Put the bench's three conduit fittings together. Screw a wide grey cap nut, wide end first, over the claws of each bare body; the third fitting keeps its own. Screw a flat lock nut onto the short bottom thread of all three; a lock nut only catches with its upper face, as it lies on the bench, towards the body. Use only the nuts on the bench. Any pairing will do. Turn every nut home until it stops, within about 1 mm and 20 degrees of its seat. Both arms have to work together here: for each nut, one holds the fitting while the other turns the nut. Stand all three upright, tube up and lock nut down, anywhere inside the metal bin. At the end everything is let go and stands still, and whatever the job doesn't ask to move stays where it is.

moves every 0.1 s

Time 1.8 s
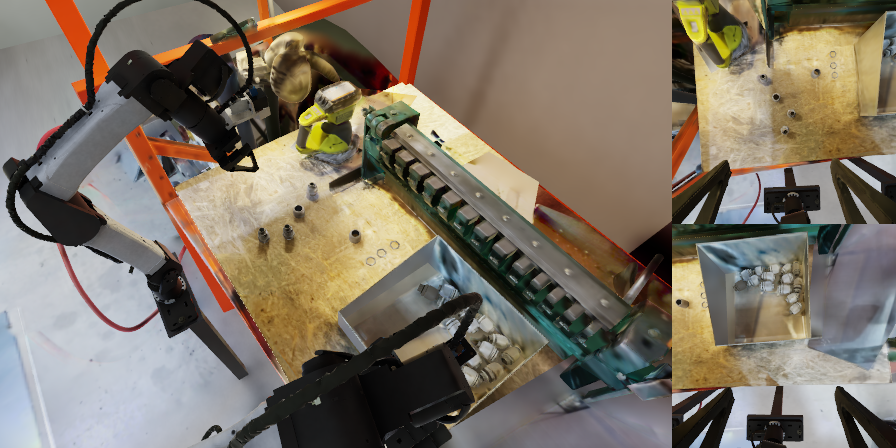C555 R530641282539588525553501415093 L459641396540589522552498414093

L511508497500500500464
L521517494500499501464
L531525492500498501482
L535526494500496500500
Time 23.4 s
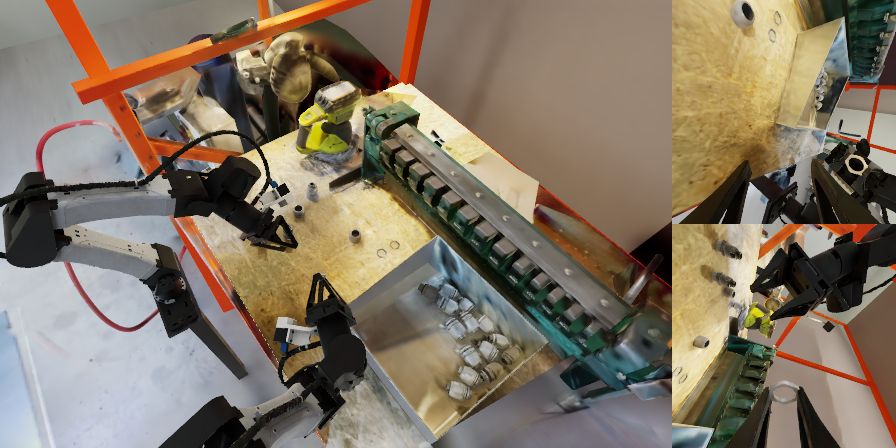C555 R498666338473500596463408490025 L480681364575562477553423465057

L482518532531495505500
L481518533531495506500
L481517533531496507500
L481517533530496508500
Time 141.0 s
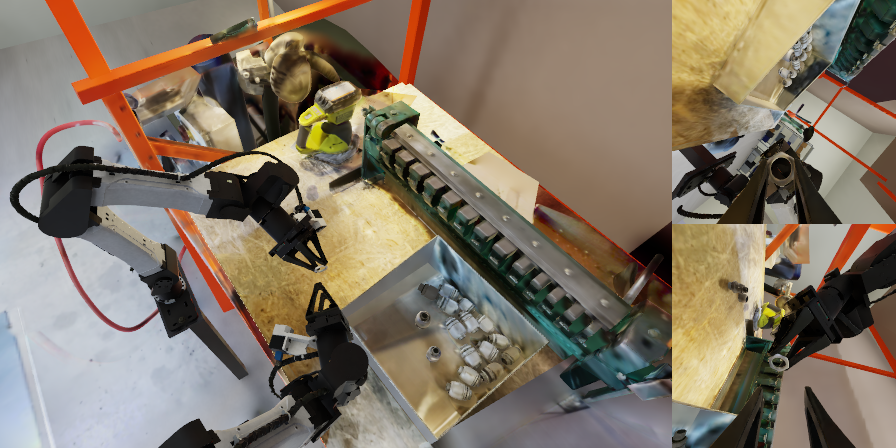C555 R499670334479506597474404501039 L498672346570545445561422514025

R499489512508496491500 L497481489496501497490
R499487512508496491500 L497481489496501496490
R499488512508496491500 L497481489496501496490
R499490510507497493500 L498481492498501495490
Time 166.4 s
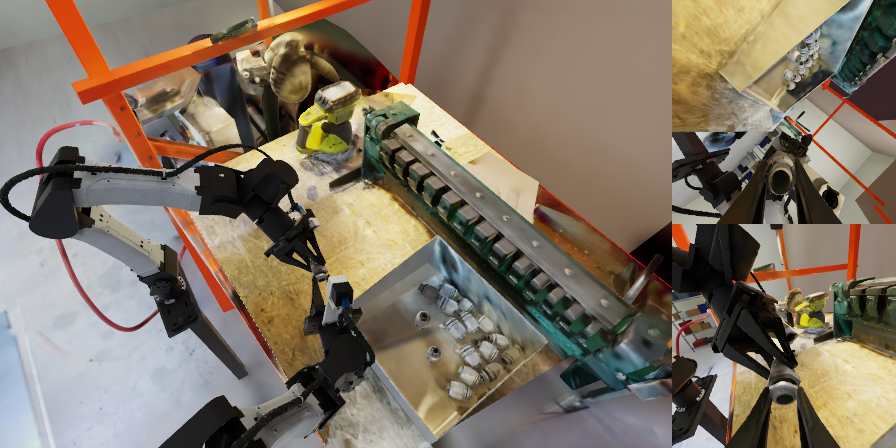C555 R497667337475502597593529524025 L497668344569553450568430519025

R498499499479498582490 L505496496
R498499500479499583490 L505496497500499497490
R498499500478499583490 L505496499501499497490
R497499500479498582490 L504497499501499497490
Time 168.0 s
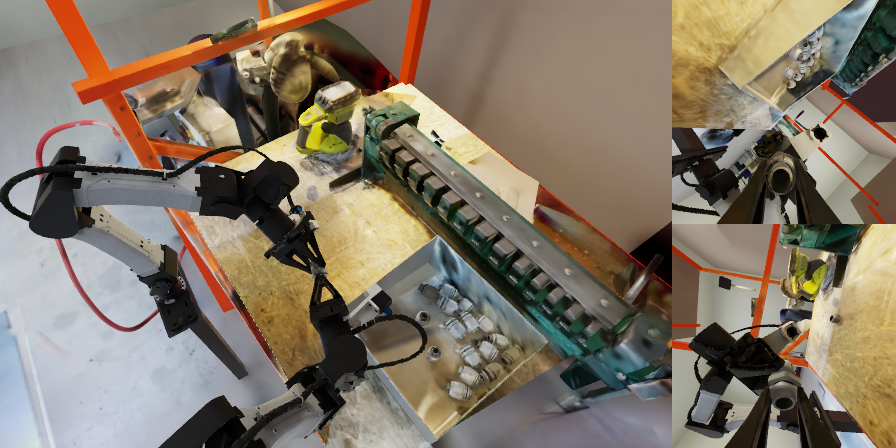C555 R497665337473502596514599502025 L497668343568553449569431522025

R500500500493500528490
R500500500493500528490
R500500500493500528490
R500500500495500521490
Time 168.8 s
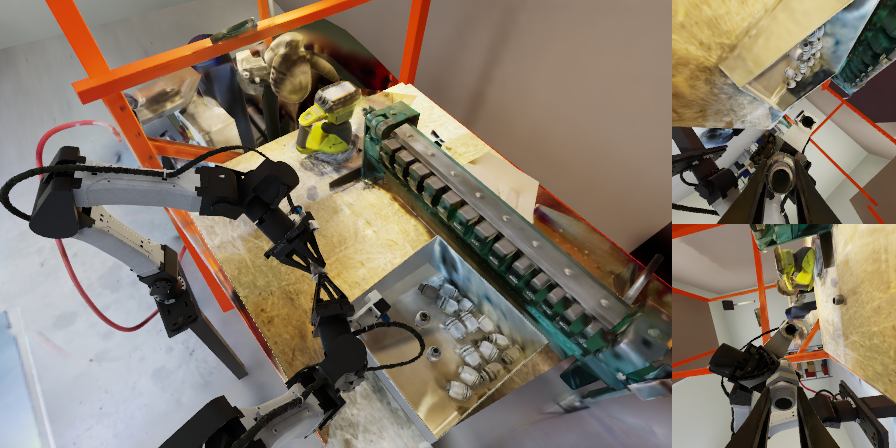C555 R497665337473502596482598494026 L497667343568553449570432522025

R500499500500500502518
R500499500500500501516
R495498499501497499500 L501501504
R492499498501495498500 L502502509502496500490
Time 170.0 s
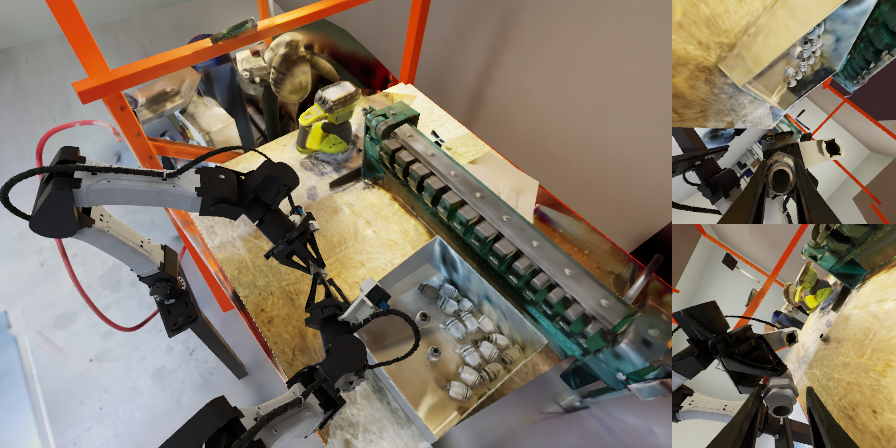C555 R498665338476502597558581513042 L497667342568552448569431521025

R497501499518498428500
R497501499518499429500
R497501499518499429500
R498501499518499429500
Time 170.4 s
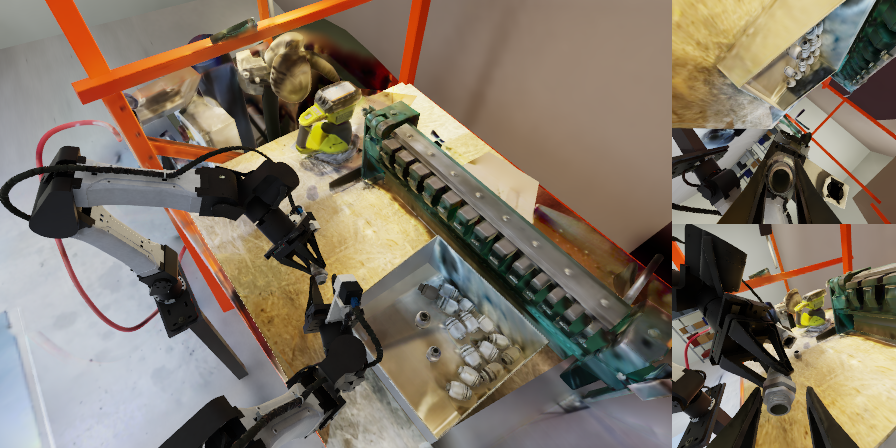C555 R498666338476501597594523523042 L497667342568552449569430520025

R498502499517499429500
R498503499512499449500
R498503500507499468500
R498503500503499484500
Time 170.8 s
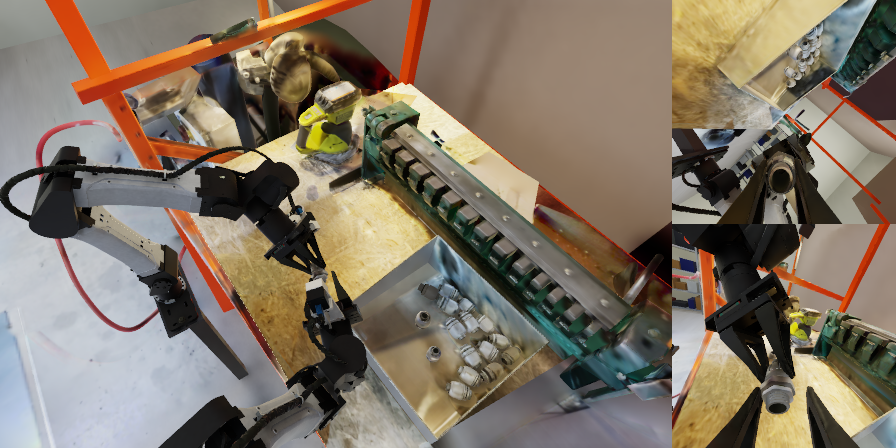C555 R498666338476500597594473523042 L497668342568552449569431521025

R498503500501499493500
R498503499500499497500
R499503499
R499503499
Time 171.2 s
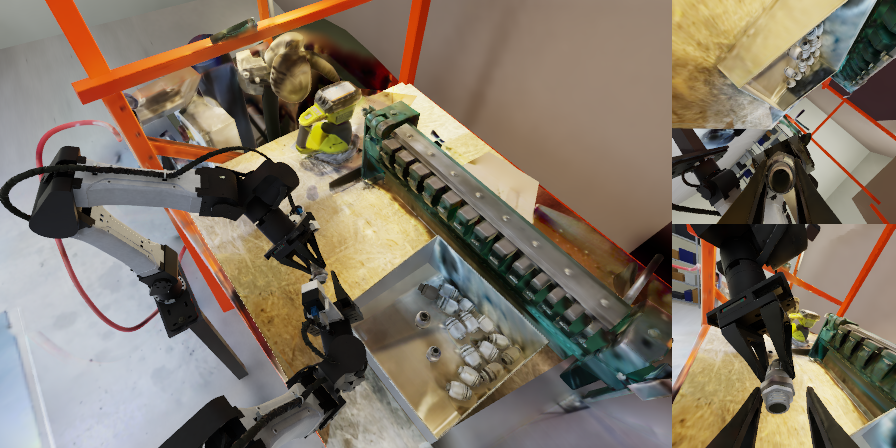C555 R498666338476500597592468523042 L497668342568552449569431521025

R499503500
R498503500
R499503500
R500503500
R500503500
R500503500
R500502500
hold
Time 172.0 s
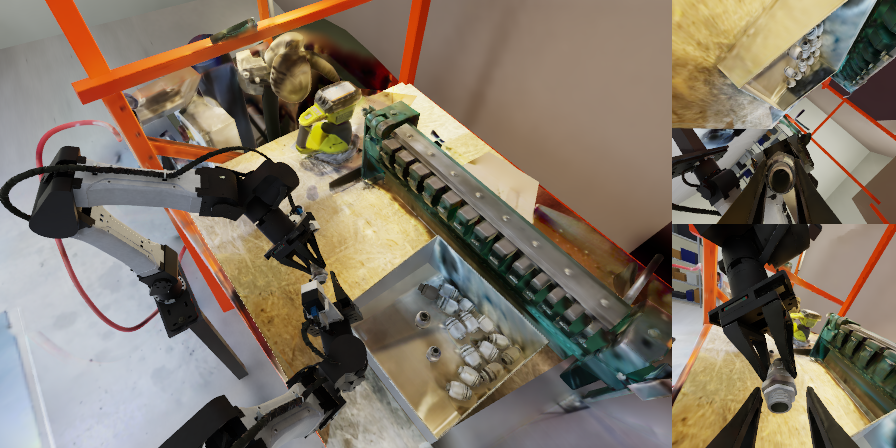C555 R497667338475501597592468524042 L497668342568552449569431521025

hold
hold
R500501500500500501460
R500501500500500501460
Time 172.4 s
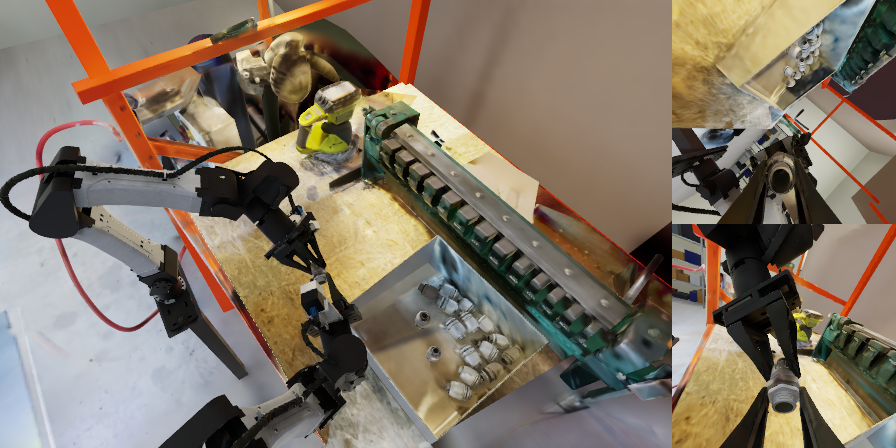C555 R497667337474501596591468525030 L498667342568552449569431521025

R501500500500501500471
R501500500500501500471
R501500500500501500471
R501500500494501521490
R501500500489501542490
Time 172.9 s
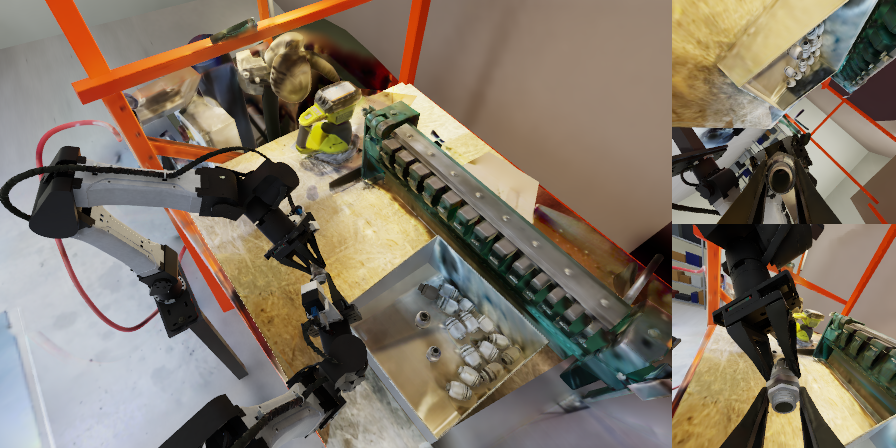C555 R496667337473501596593473526030 L497668342568552448570432523025

R500500500500500500490
R500500500500500500490 L501499500503501498490
L503498501505502496490
L502499501504501497490
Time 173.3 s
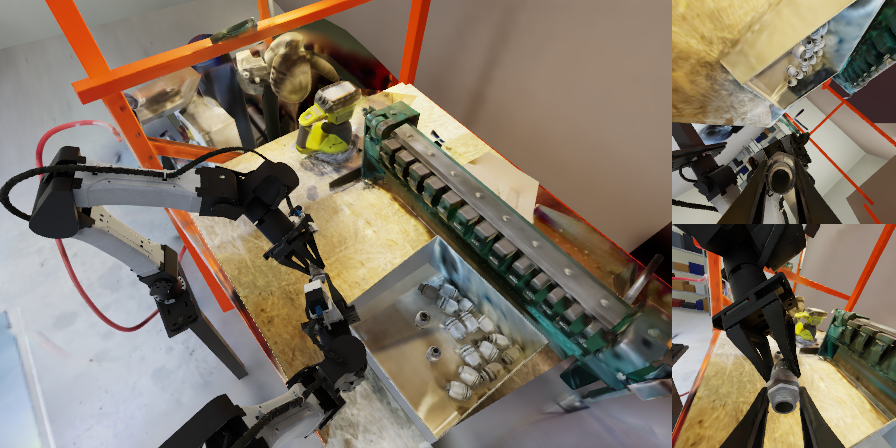C555 R496667337472501596594477527030 L497668342567552447570433524025

R501500500498500506490 L502499502504501498490
R500501500496500513490 L501499502503501498490
R500500500494500519490 L501499502503500498490
R500500500500500500490 L501499501503501498490
L501499501503501498490
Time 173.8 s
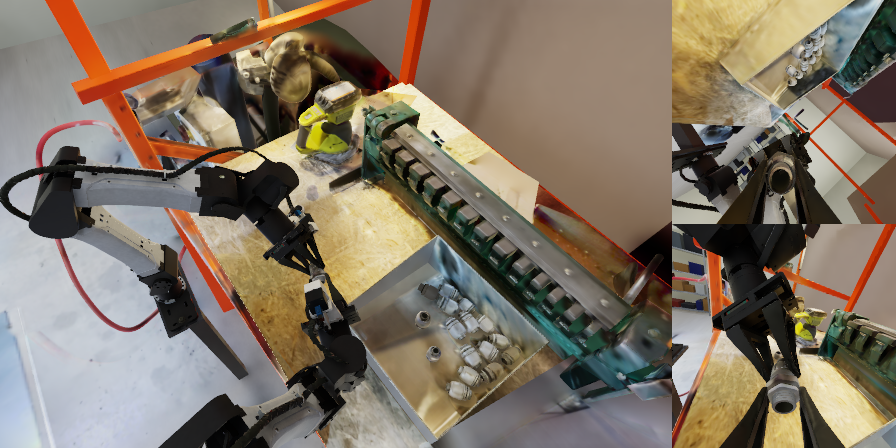C555 R496667337472501596594477527030 L497668342567552447570433524025

L501499501503501498490
hold
hold
hold
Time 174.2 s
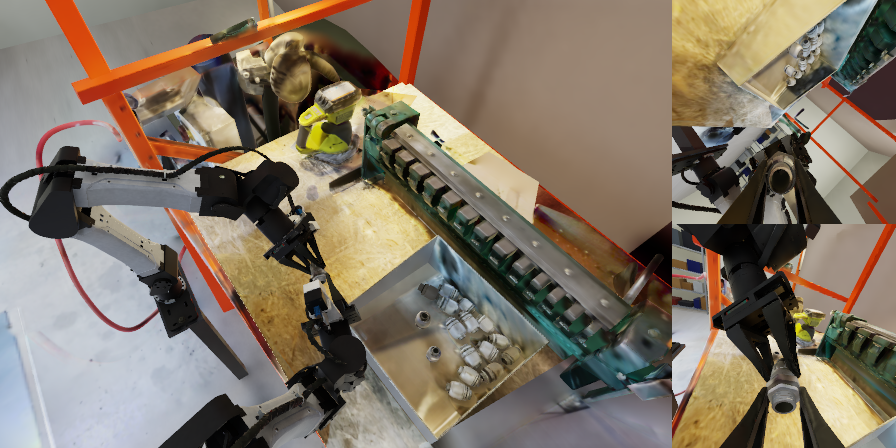C555 R496667337473500596593475526030 L497667342568552448569431522025

R499501500499499503514
R499501500499499503507
R499501500499500503506
L500498499496498502490
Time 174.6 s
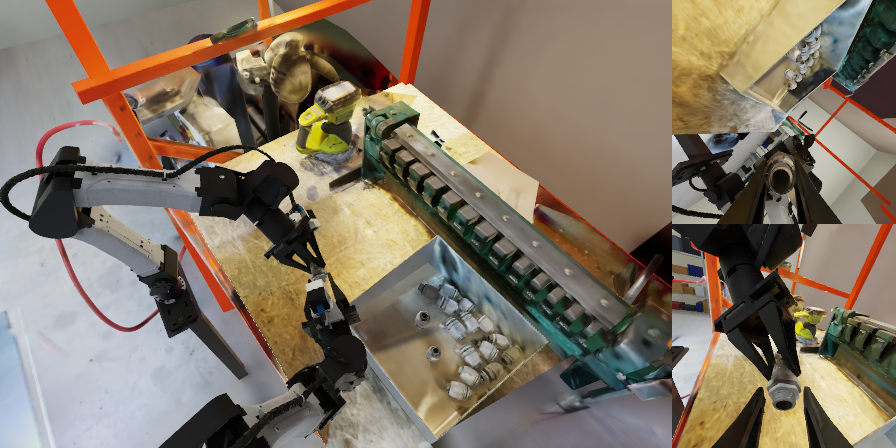C555 R496667337473501596594480527037 L497668343568554450568429516025

L500497498494498503490
R500499500501500497500 L500497497494498502490
R500499500501500497500 L500497497494498502490
R500499498 L500497498495499501490
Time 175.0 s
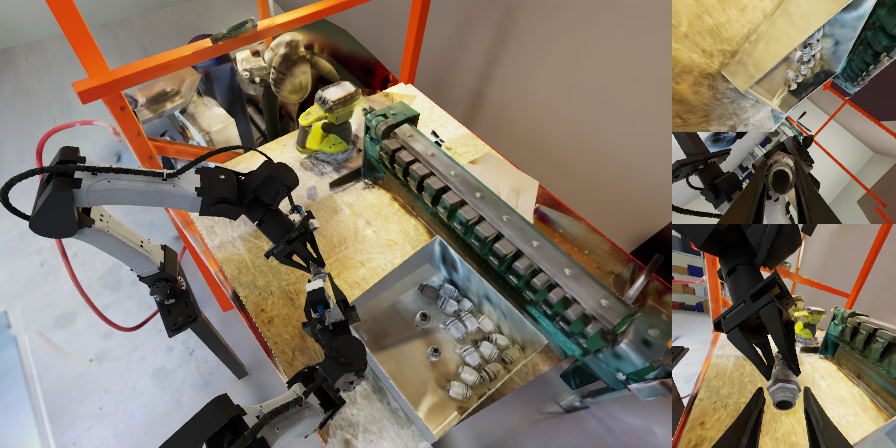C555 R496667337473501596594480527037 L497668343568554450569430519025

R501499496 L500497498497500501490
R500499497 L501497498
R499499497 L501497499
R499499497 L501498499
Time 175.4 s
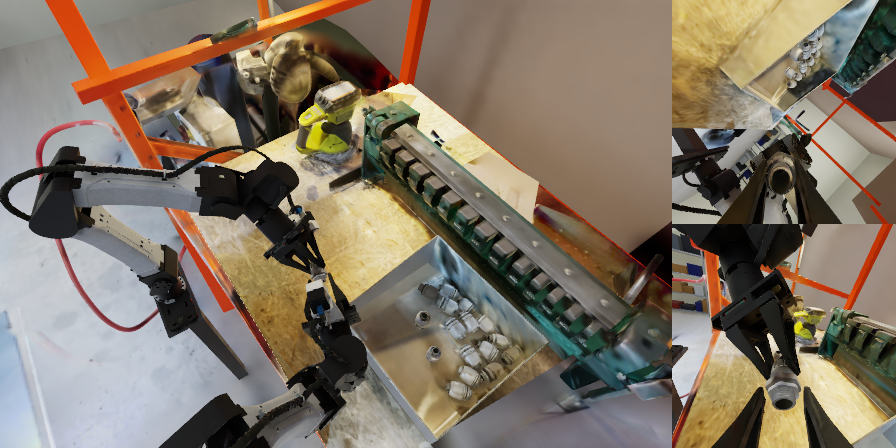C555 R497667337473501596594479526037 L497668343568553449569431521025

R499499497
R499499497
R498499498
R498499498
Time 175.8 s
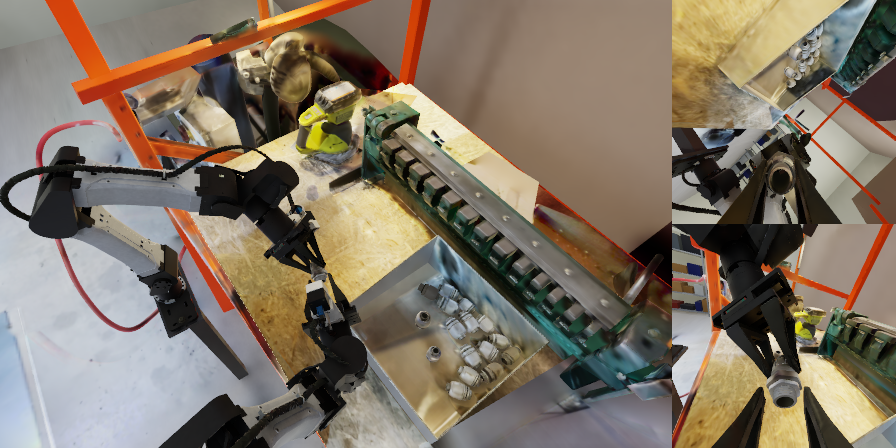C555 R497667337473501596594478526037 L497667343568552449569431521025

R499499498
hold
hold
hold
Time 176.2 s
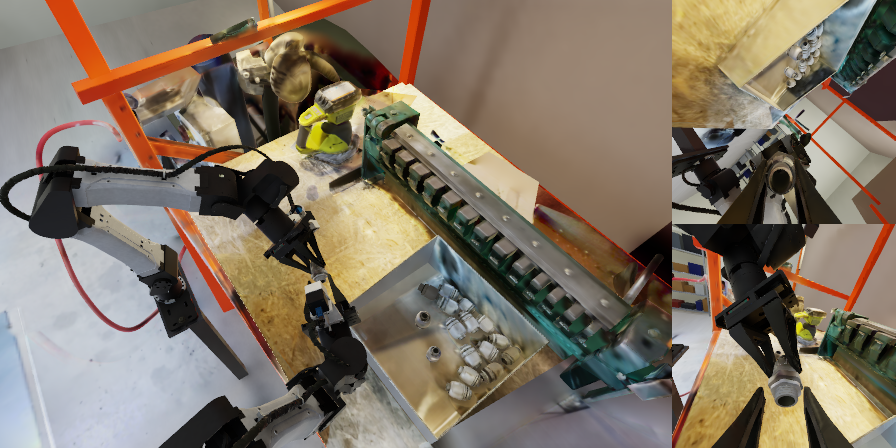C555 R496667336473501596594478527037 L497667343568553449569431521025

hold
R500500501502500492500
R500500501504500485500
R500500501504500486463
R500499501503500491463
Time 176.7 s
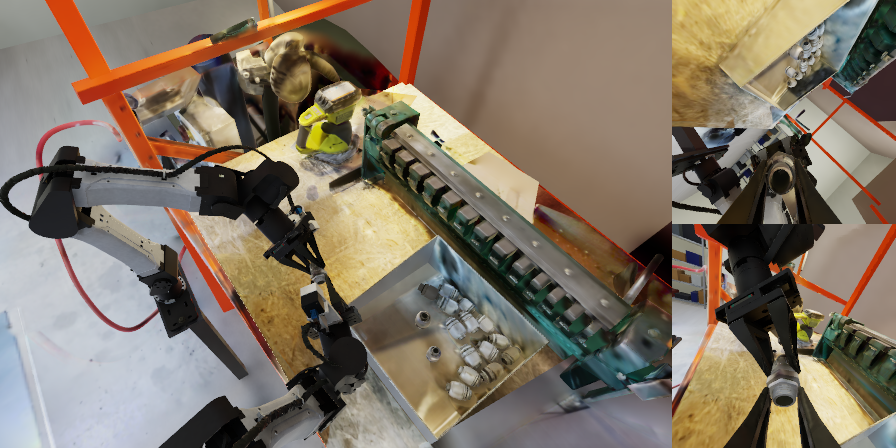C555 R497667336473501596591468526026 L497667343568553449570431521025

R499499501502500495475
R499499501501500497475
R499499501501500498475
hold
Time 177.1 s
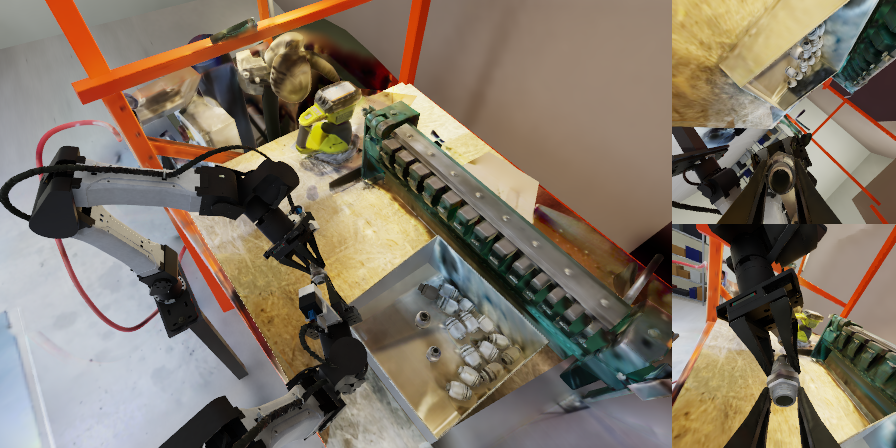C555 R497667336473501596590465525026 L497667342567553449570431521025

hold
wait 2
R500499501499500506490
R500499501497500513490
R500499501495500518490
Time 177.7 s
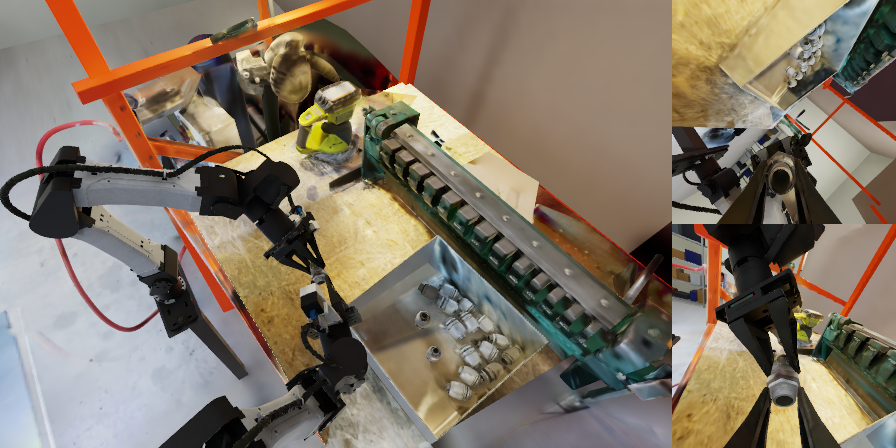C555 R497667336474501596591468525026 L497667342567553448570431521025

R500499501494500522490
R500499501493500524490
R500499501493500526490
R500499501493499527490
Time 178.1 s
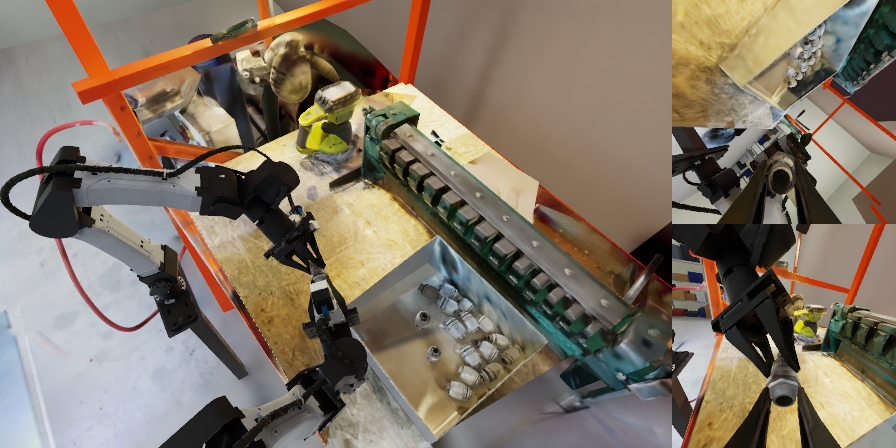C555 R497667336474501596596489526026 L497667342567553448570431521025

R500499501492499528490
R500499501492499529490
R500500500500500500490
R500500500500500500490 L501501501502500498490
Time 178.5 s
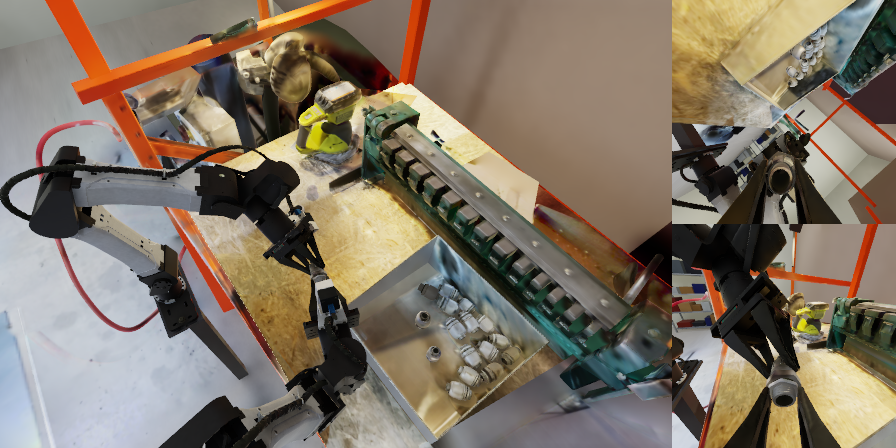C555 R496667336473501596596496527026 L497667342567553448571433523025

L501500502502501497490
L501501501
hold
R500501500499500503490
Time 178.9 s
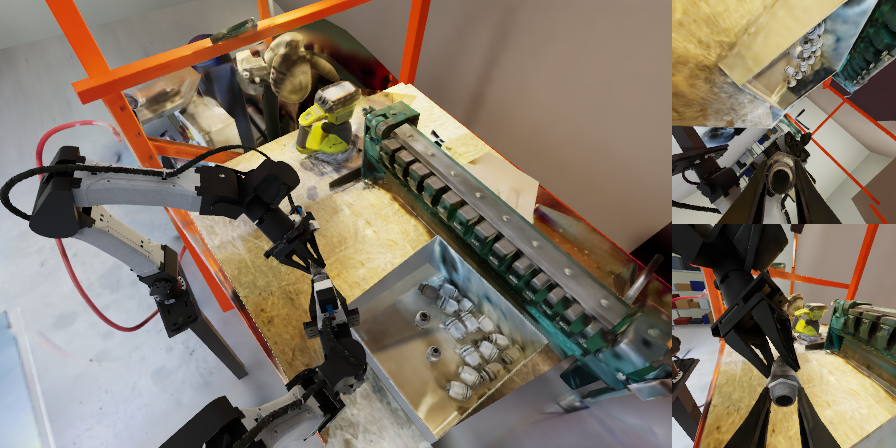C555 R497667336474501596596494526026 L497667342567553448570431521025

R499501500499499503490
R499501500499499503490
R499500500499499503490
R499500500499499503490
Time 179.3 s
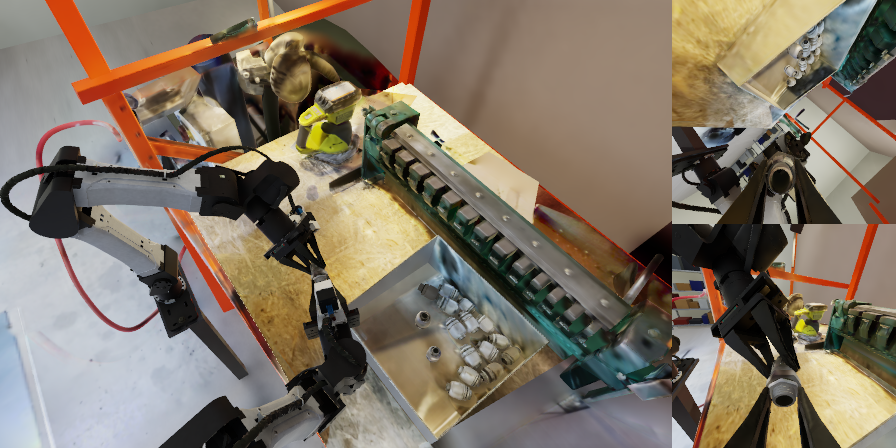C555 R497667336474501597596494526026 L497667342568552448569431521025

R499500500497499510490
R499500500495499516490
R499500500493499522490
R500500500500500500490
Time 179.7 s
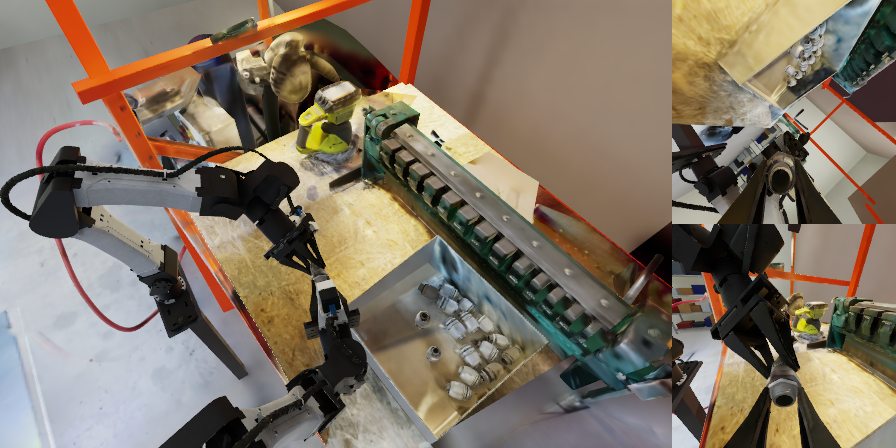C555 R497667336474501596596498526026 L497667342567552448570433523025

R500500500500500500490
L500500501503501498490
L500500501503501499490
hold
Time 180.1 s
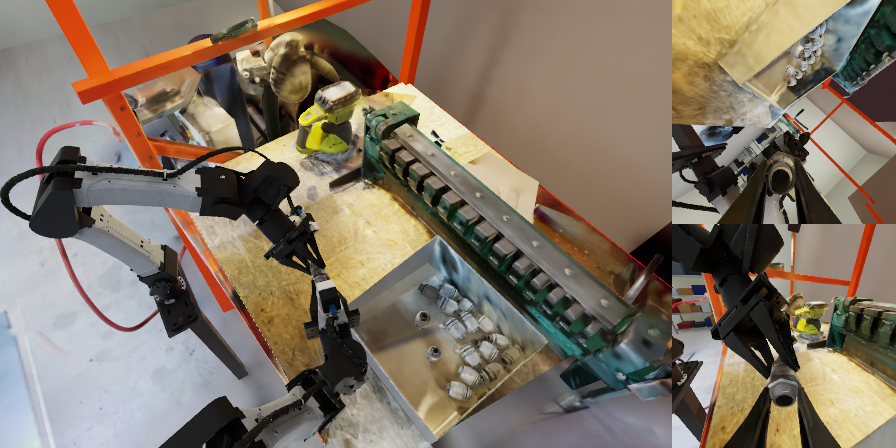C555 R497667336474501596596498526026 L497667342568552448570432523025

R500500500500500500535 L500500501
R500500500500500500535 L500500500
R500500500505500483527 L498498504506495502490
R501500500510501464500 L493496506509490506490
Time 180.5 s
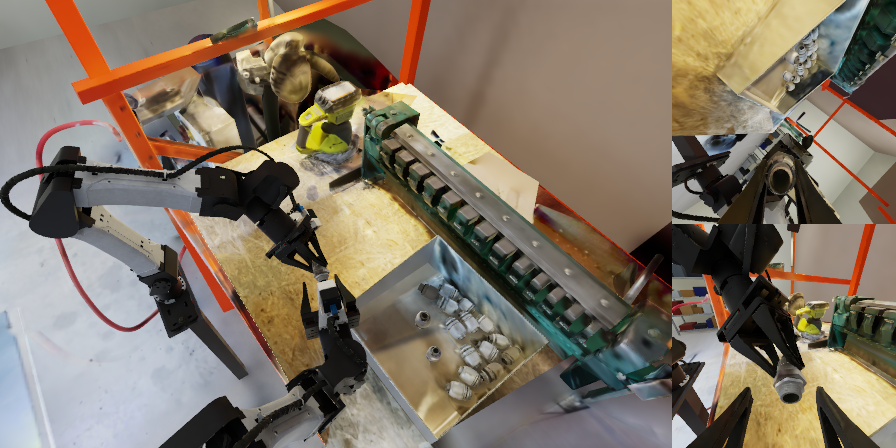C555 R496667336473501596596500527059 L498668344569553451567428518025

R501500500514501450500 L490493508512487508490
R501500500515501445500 L489489510513485509490
R501500500513501455500 L492489511510487508490
R501500503508501469500 L491492510510485509490
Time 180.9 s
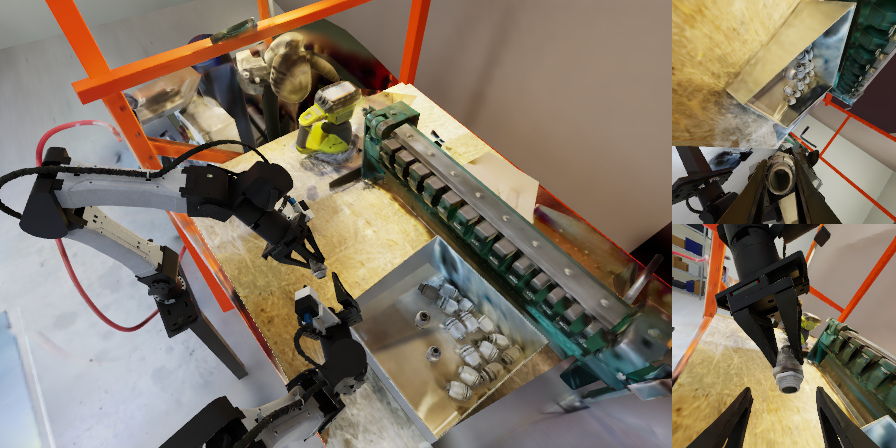C555 R497667336473500596586456524059 L497666345571563469569428512025

R502499506505501481500 L490495509512483510490
R502499506503501487500 L489494505514481510490
R502498505502502491500 L490491505515479509490
R503498504502502492500 L491491506515477509490
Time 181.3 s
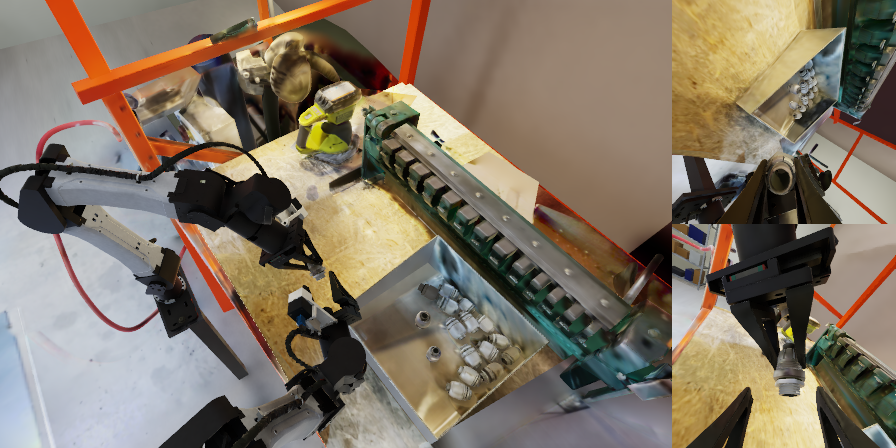C555 R496667336472501596582449524060 L496664344569571488572431505025

R504498504502502493500 L491492508516476509490
R504497503502502493500 L492497511510479508490
R504497503502502493500 L492503513505483507490
R504497503502502495500 L491504514501487506490
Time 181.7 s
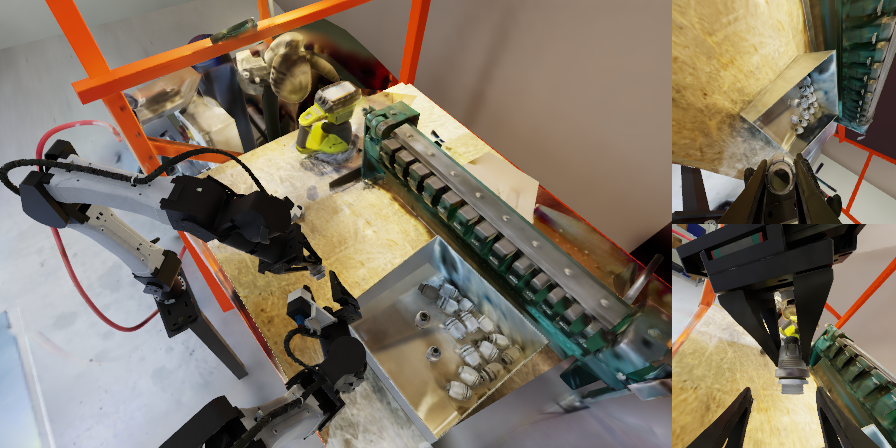C555 R496667337473501596581446523060 L495662344567574505574433504025

R503497502502501496500 L492502510499490504490
R502498501 L494500506497492504490
L495500504496493503490
L496500502496494503490
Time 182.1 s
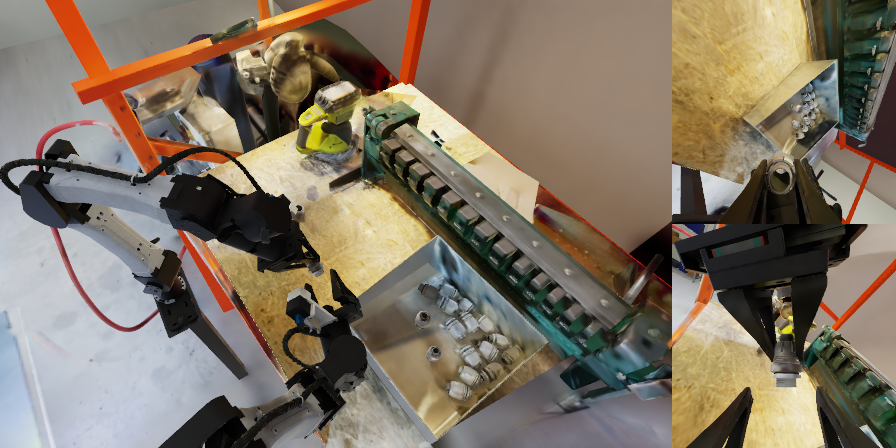C555 R497667337474501597580444522060 L494662345565575508575434507025

L497501502497496502490
L498501501498497501490
hold
hold
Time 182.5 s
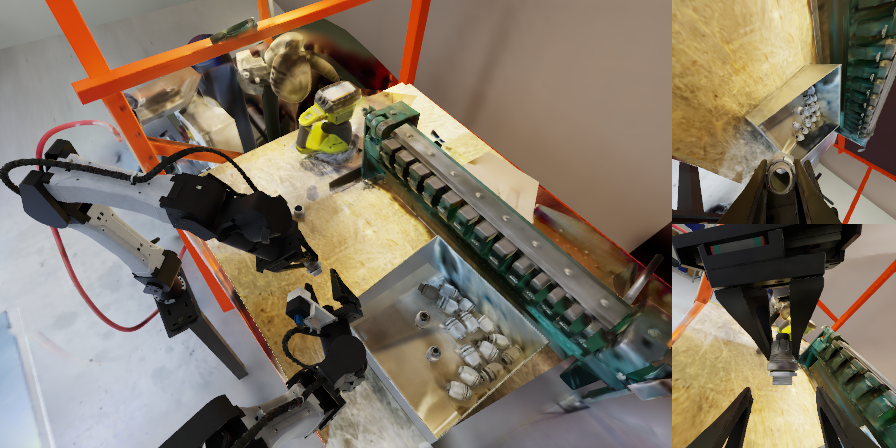C555 R497667337474500597579443522060 L493663346564576509576435512025

hold
hold
L503500497
L504501494
L506501492
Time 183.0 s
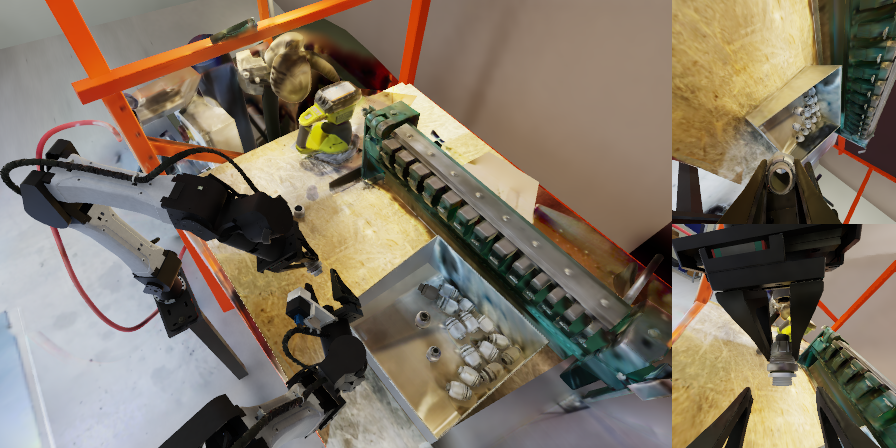C555 R497667337474500597579443522060 L493663346563577510576436512025

L507501490
L507500489
L507499488
L507498490
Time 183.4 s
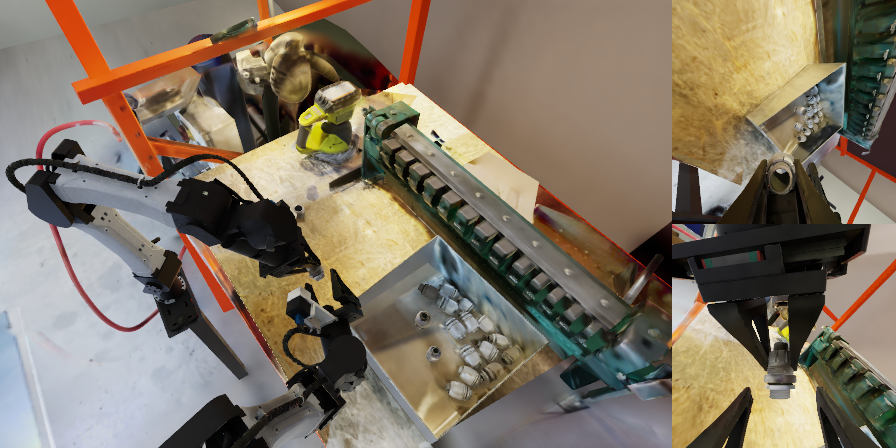C555 R497667337474500597579443522060 L494665344562578510577437512025

L506497492
L505497495
L504496495
L504497495
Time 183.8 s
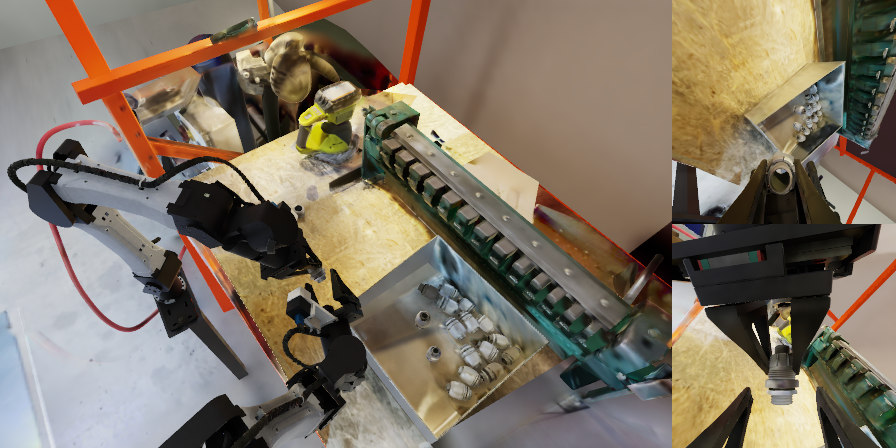C555 R497667337474500597580443522060 L495664343563577510576436512025

L504497496
L503498498
L501499499
L500500499
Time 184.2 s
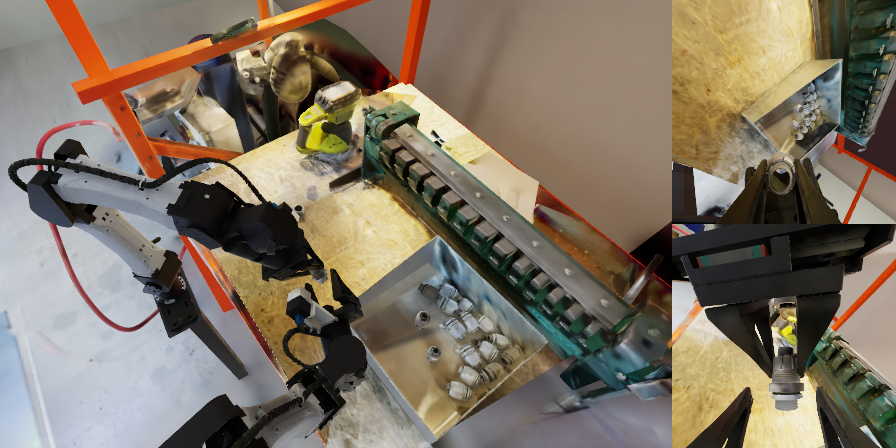C555 R497667337474500597580443522060 L496664342564576509575435512025

hold
hold
hold
R500501500499500500460
R500501500499500500460
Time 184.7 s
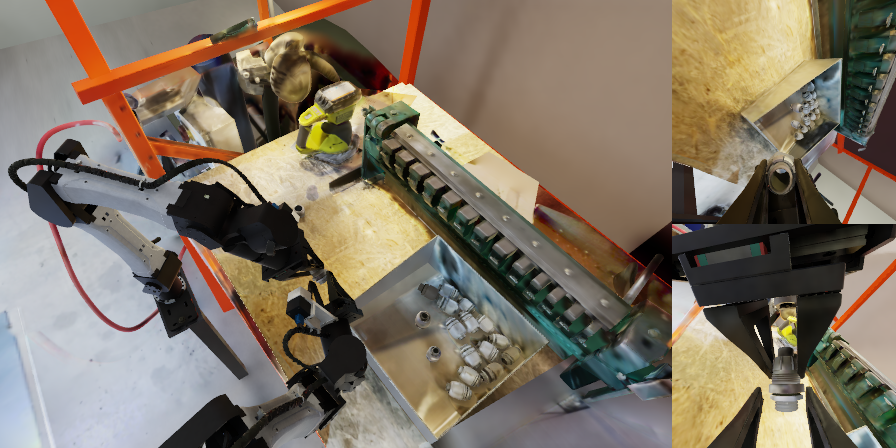C555 R497667337474500597580443522036 L496664342564576509575435512025

R500501500499500500460
R499501500499500500470
R499501500500500500470
R499501500500500500470
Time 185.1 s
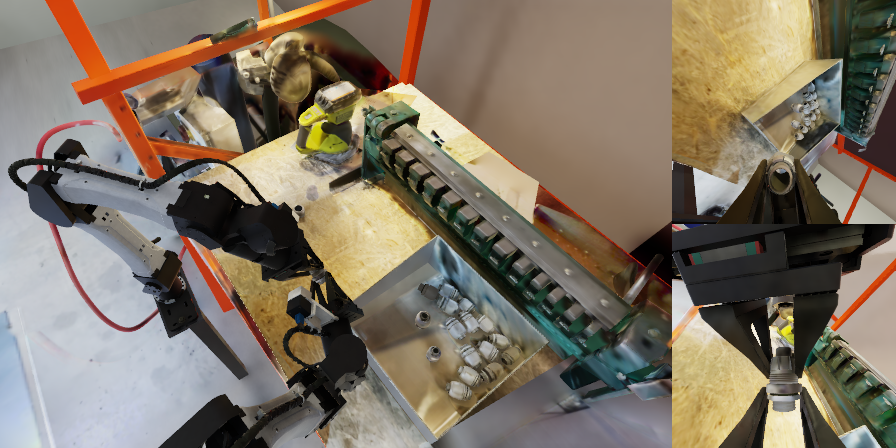C555 R497667338474500597579443522031 L496664342564576510575435512025

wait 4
L500500500500500500522
L500500500500500500522
L500500500500500500519
hold
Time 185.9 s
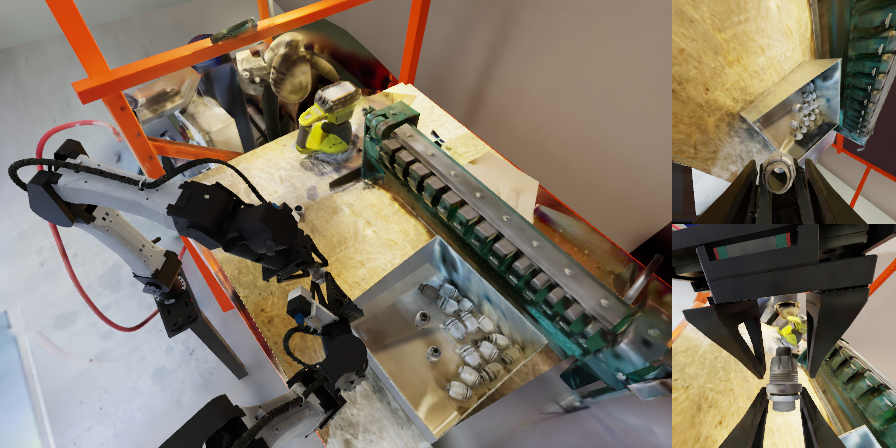C555 R497667338474501597580443522031 L496664342565576509575435512046

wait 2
L493496507
L488491513
L482490524501500503512
L477492534501499506512
L479504538501498510506
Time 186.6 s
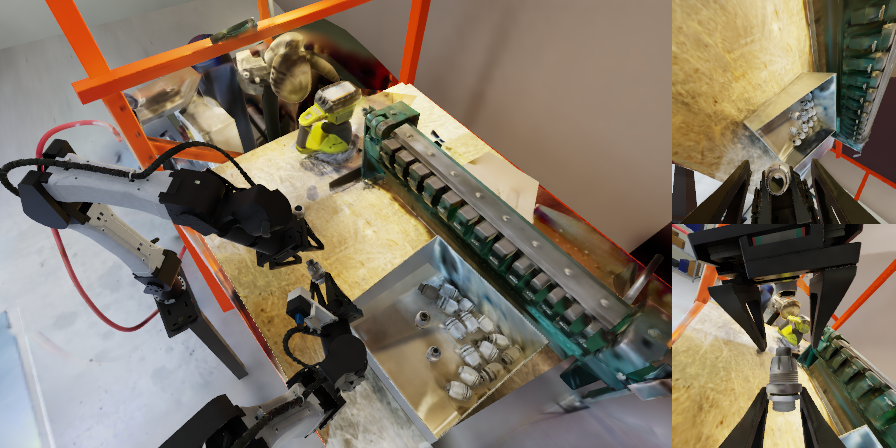C555 R497667337474501597580443522031 L492661351563577513575436514057

L483514536500498513500
L486519530500498514500
L488524529499498515500
L490526530498498515500
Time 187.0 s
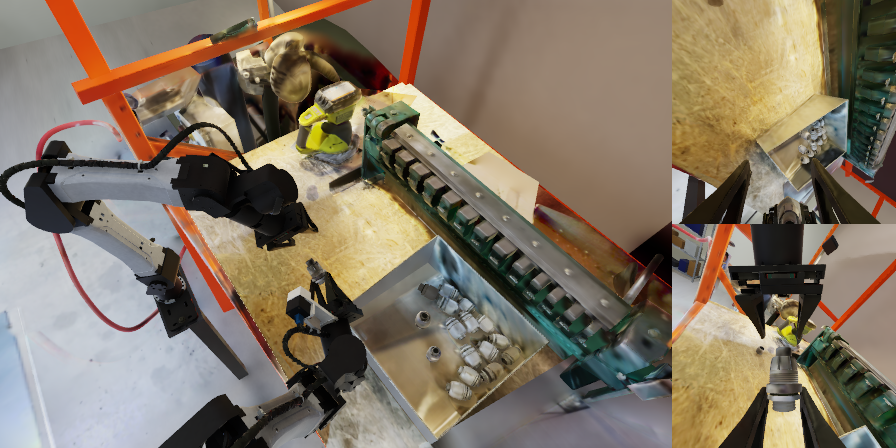C555 R497667337474500597579443522031 L489665361554582518580443518057

L491527532498498515500
L491526532497497515500
L492525531496498515500
L492524530495497514500
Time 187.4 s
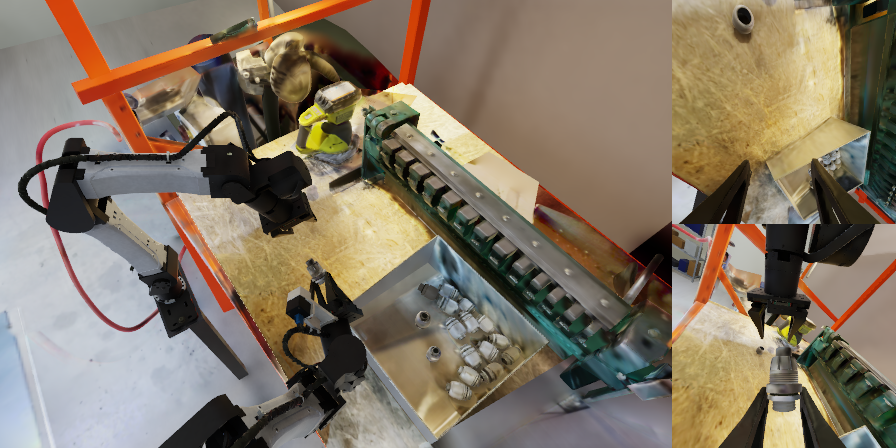C555 R497667337474500597579443522031 L487674375539590520587457525057

L491525531494497514500
L490526531494497514500
L490526530493497513500
L490526530492497513500
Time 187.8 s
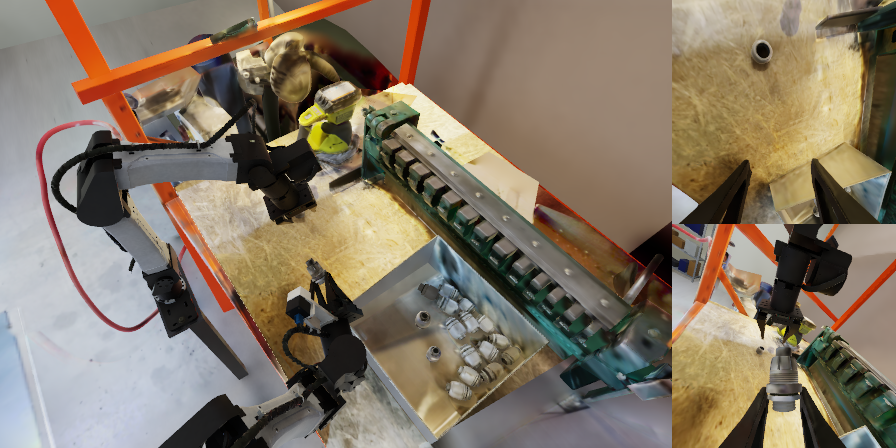C555 R497667337474500597579443522031 L485682387526595519589469533057

L490525530491496513500
L490525530490496512500
L489526529489496512500
L488526527488496512500
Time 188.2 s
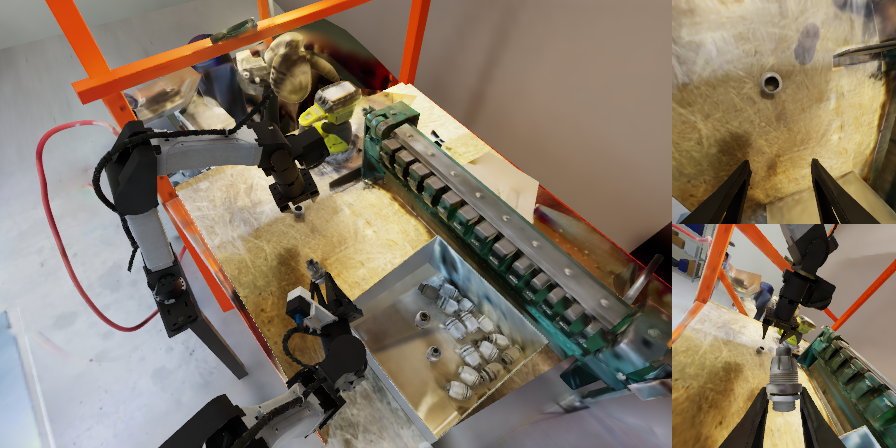C555 R497667337474500597579443522031 L484689398516598515589480540057

L489524524489496511500
L490518515490498509500
L489516509491498508500
L490515506491499507500
